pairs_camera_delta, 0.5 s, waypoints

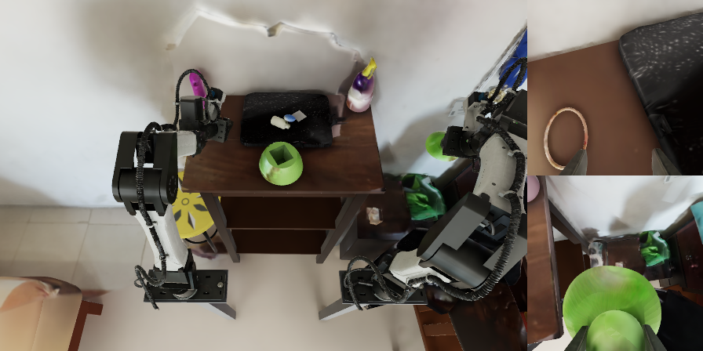R 473 -79 789, 12 -8 99, 98 16 -10, 39. L -126 -168 989, 36 -35 87, 92 30 -26, 48. Camera 844, -2 -47 -89

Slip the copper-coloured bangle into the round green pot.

R: position x=+0 y=+0 z=+0 rotation rx=-0.1 ry=+0.0 rz=+0.2 grip=-39 | L: position x=-35 y=-20 z=+12 rotation rx=+7.1 ry=-5.2 rz=-7.7 grip=+1
